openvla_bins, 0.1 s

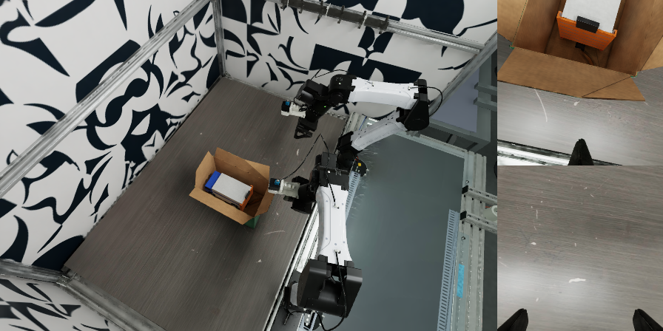R 201 -150 993, -32 37 87, 29 -84 46, 84. L 126 111 816, -44 27 86, 21 -90 39, 0. Camera 944, 0 -50 -87

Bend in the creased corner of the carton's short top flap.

128 128 128 128 128 128 232 126 128 130 128 128 128 0
